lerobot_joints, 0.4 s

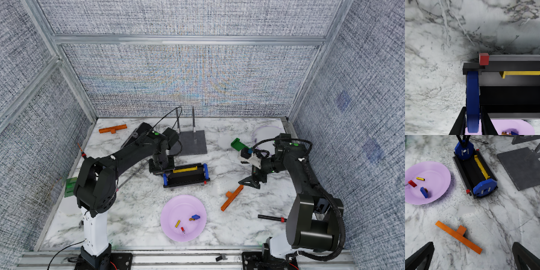R joints -8 87 68 -66 -49 -83, 289 -220 171, 17 73 -66, 97 -23 0, 95. L joints -31 116 95 -70 0 -40, 328 109 81, -1 0 -100, 16 -99 0, 17. Camera -126 -51 887, 65 -1 -76, -1 -100 1
{"right_j1.pos": -8.0, "right_j2.pos": 87.1, "right_j3.pos": 67.8, "right_j4.pos": -65.8, "right_j5.pos": -48.8, "right_j6.pos": -82.8, "right_grip.pos": 100, "left_j1.pos": -30.9, "left_j2.pos": 116.0, "left_j3.pos": 94.8, "left_j4.pos": -69.7, "left_j5.pos": 0.2, "left_j6.pos": -40.2, "left_grip.pos": 18}

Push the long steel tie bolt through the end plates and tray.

{"right_j1.pos": -8.0, "right_j2.pos": 87.1, "right_j3.pos": 67.8, "right_j4.pos": -65.8, "right_j5.pos": -48.8, "right_j6.pos": -82.8, "right_grip.pos": 100, "left_j1.pos": -30.7, "left_j2.pos": 115.2, "left_j3.pos": 98.5, "left_j4.pos": -74.3, "left_j5.pos": 0.3, "left_j6.pos": -39.5, "left_grip.pos": 26}
